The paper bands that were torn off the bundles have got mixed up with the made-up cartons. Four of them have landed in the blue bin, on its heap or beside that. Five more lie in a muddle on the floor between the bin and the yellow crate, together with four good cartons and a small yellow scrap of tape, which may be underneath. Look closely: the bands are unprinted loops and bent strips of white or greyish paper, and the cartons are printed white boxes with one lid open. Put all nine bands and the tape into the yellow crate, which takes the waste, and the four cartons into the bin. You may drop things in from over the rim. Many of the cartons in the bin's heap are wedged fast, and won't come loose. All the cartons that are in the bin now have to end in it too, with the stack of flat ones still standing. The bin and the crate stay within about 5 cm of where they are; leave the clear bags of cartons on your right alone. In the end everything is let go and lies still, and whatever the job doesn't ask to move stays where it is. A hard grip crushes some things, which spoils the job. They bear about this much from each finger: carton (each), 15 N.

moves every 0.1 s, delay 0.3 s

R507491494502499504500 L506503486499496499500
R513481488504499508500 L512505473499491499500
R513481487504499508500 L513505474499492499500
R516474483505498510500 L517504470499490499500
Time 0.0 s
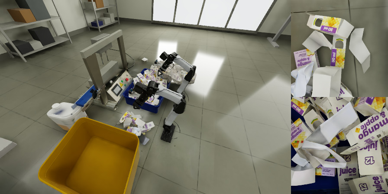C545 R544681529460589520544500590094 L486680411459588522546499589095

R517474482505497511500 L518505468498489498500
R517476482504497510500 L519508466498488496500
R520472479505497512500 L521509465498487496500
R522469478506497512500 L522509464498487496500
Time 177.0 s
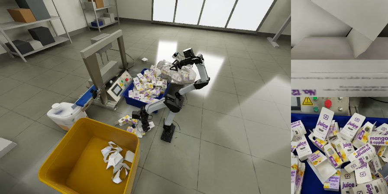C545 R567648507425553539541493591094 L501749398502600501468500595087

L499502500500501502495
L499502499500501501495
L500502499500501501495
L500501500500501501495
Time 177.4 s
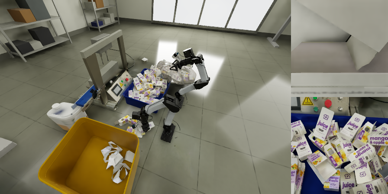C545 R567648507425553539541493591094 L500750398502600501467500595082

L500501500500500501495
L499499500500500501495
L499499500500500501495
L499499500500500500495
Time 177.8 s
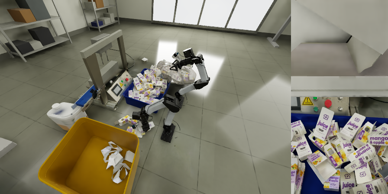C545 R567648507425553539541493591094 L500751398501600501467500595075

L499499500500500500495
L500499500500500500495
L500499500500500500495
hold
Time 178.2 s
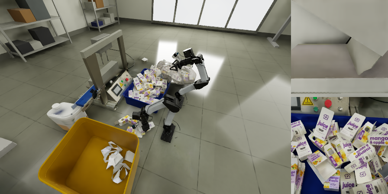C545 R567648507425553539541493591094 L500751398501600501467500595068

hold
L500499500500500500509
hold
hold
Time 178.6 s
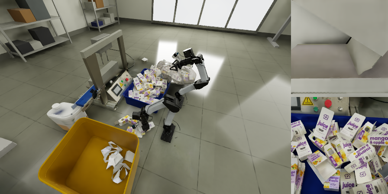C545 R567648507425553539541493591094 L500751398501600501467500595067

hold
L500482500
L500466500
L499447503500504502500
L500437506500507503500
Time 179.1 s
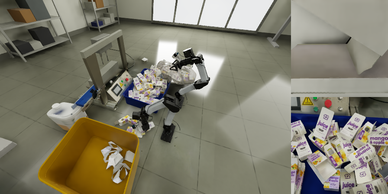C545 R567648507425553539541493591094 L500751398501600501467500595067

L506437511500514503500
L510441513500519503500
L512447515499522504500
L510451515499523505500
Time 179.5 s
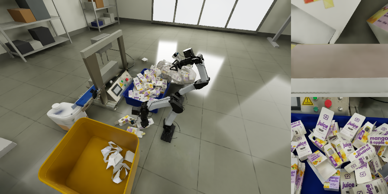C545 R567648507425553539541493591094 L497734400493600502471496596067

L508453517499524507500
L505453517499524508500
L503453517499524509500
L501452517499524510500
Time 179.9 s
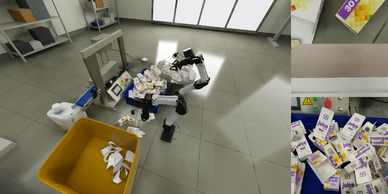C545 R567648507425553539541493591094 L499716406485599505493494600067

L500451517499524511500
L500451518499524512500
L500450519499523512500
L499451519499523512500
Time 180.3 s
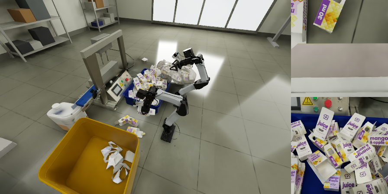C545 R567648507425553539541493591094 L500700412476597511518494598067

L498469513498516507500
L497488506498510503500
L498502502497505499500
L496503502498503499500
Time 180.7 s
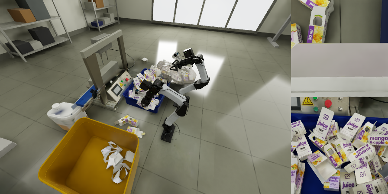C545 R567648507425553539541493591094 L500682418465592519541497591067

L495502503
L494501503
L494500503
L495499503
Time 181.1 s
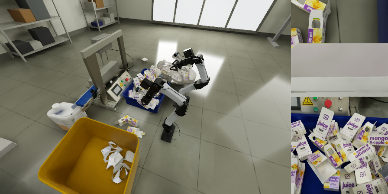C545 R567648507425553539541493591094 L501681418466592519546499589067

L496498502
L496497502
L497497502
L498498501
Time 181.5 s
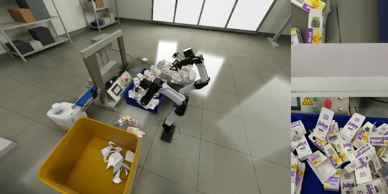C545 R567648507425553539541493591094 L500682418467593518547499588067

hold
hold
hold
hold
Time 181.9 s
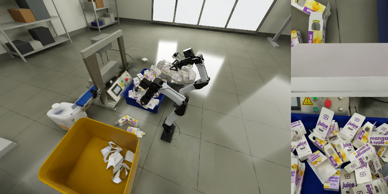C545 R567648507425553539541493591094 L500681419466592519547499588067

L498500504
L493500516500504500500
L485502536500510500500
L478505558501515500500
L477509580501520500500
L482515600501523501500
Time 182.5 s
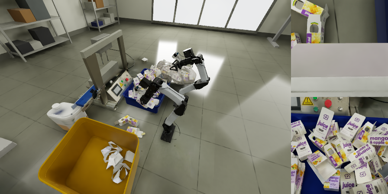C545 R567648507425553539541493591094 L499681422466592520550500587067

L493521617502526501500
L509529628502528501500
L527538634503529501500
L546545633503529501500
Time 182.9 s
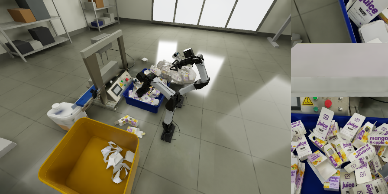C545 R567648507425553539541493591094 L494685449473593527570500571067

L563551624503528501500
L575553611503526500500
L579552592503523500500
L574546572503519500500
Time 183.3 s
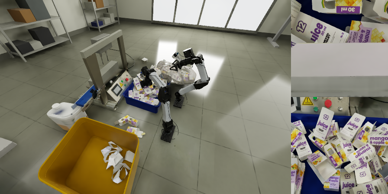C545 R567648507425553539541493591094 L507699493485593534591500542067

L560537552502514500500
L538524533502508500500
L514511517502503499500
L499504505
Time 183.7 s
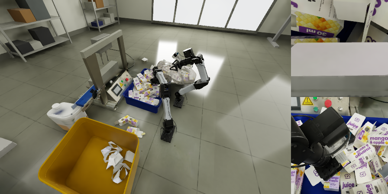C545 R567648507425553539541493591094 L536717521495593538599500514067

L495502502
L495502501
L496503501
L497503500
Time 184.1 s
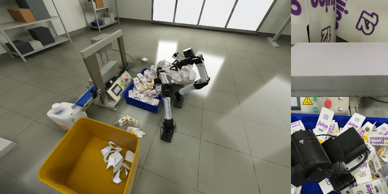C545 R567648507425553539541493591094 L543721527497592539600500507067

L497503500
L499503500
L500503500
L501503500
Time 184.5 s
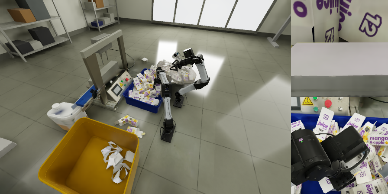C545 R567648507425553539541493591094 L542721527497592540600500508067

L501503500
L501503500
L501503500
hold
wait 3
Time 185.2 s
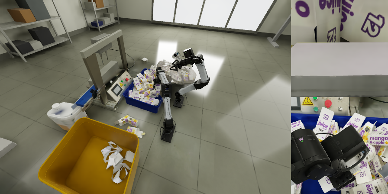C545 R567648507425553539541493591094 L542722527497592540600499508067

L500499500500499500520
L500499500500499500520
L500500500500499500511
hold
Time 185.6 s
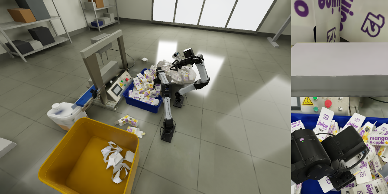C545 R567648507425553539541493591094 L542722527497592539600499508071

hold
hold
hold
hold
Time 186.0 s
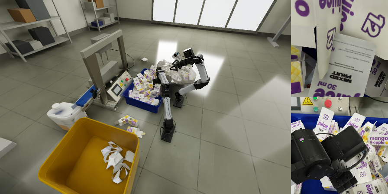C545 R567648507425553539541493591094 L542722527497592539600499509086

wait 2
L495497497
L479492490500496501500
L455483477499492501500
L429473459499486501500
L409458438499482502500
L402444417500479502500
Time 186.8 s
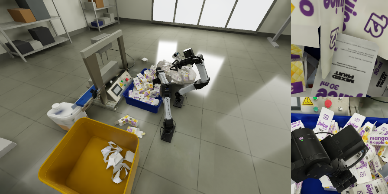C545 R567648507425553539541493591094 L540722527497592539599499511086

L436450436501487503500
L443454424500486503500
L445461407497484502500
L441463378495478500500
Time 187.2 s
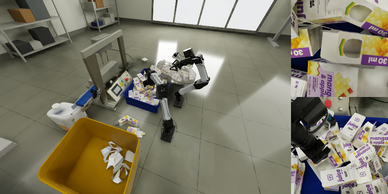C545 R567648507425553539541493591094 L508714511487592536594500535086

L455467404497483501500
L468465399498483501500
L485470396497483500500
L494476378495480498500
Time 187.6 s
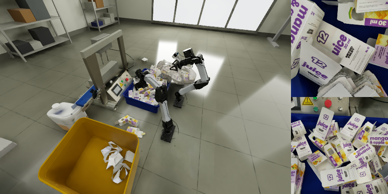C545 R567648507425553539541493591094 L489704488480593532586501552086

L500475370496476499500
L515478384496479500500
L527485405496483499500
L530492426496486498500
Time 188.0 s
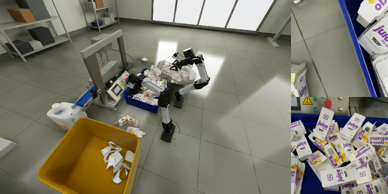C545 R567648507425553539541493591094 L474693448470592523565503576086

L529497446497490497500
L524500464497494497500
L518502481498499497500
L514502492498502498500
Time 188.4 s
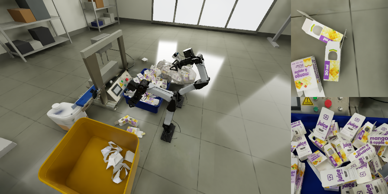C545 R567648507425553539541493591094 L477687418464592514545504589086

L512502495498502499500
L511501496
L511500496
L510499496
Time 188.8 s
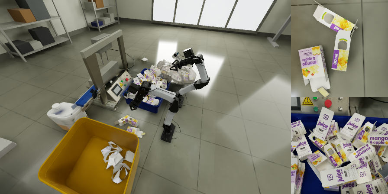C545 R567648507425553539541493591094 L479687412464593511541505591086

L509499497
L506499498
L503501498
L501502499
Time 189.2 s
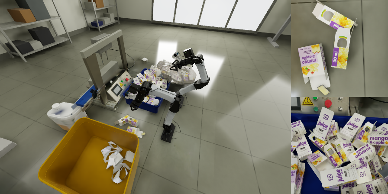C545 R567648507425553539541493591094 L480688412465593511542505591086

hold
hold
hold
hold
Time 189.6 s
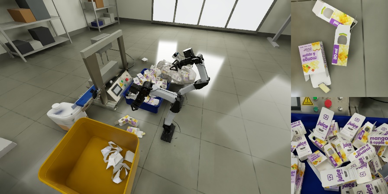C545 R567648507425553539541493591094 L482687411465593511543506590086

L494511502499501496500
L482539505496503489500
L471576508493506479500
L467608508491508472500
L473611507492509472500
L483582504495508481500
L488540503499505493500
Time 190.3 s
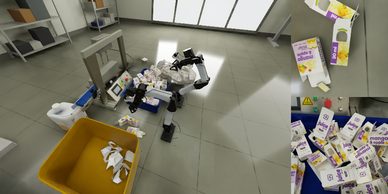C545 R567648507425553539541493591094 L478701412480598506546504589086

L492511502
L494500502
L497500501
L498500501
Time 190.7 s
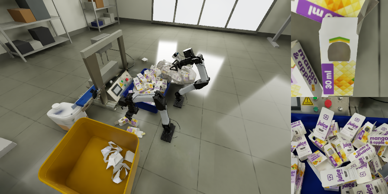C545 R567648507425553539541493591094 L474727413503600499553499585086

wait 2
L499515500500500500495
L499527500500500500495
L500533500500500500495
L498531500500500500495
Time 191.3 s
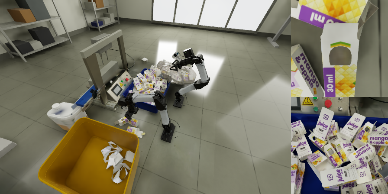C545 R567648507425553539541493591094 L473727414501600500554500584085

L495526501500500501495
L495524501500500501495
L497523500500500500495
L498520500500500500495
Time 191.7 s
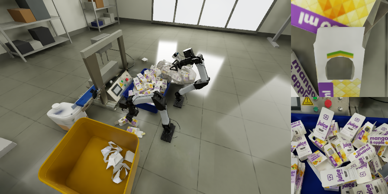C545 R567648507425553539541493591094 L474735413501600500554499584078

L499518500500500499495
L500516500500500499495
L500516500500500499495
L501516500
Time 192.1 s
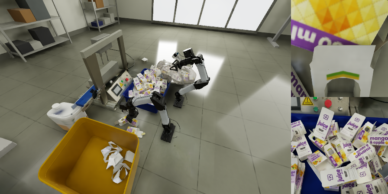C545 R567648507425553539541493591094 L473740413500600500554500584071

L501515500
L502512500499500498495
L502509499499500498495
L503508499499500498495
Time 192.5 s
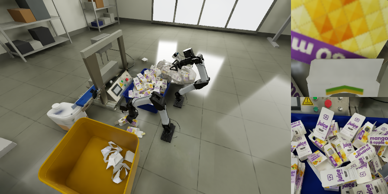C545 R567648507425553539541493591094 L472743414499600500554500584065

L503508499499500497495
L504508499500500497495
L503506500500500498495
L503503500500500499495
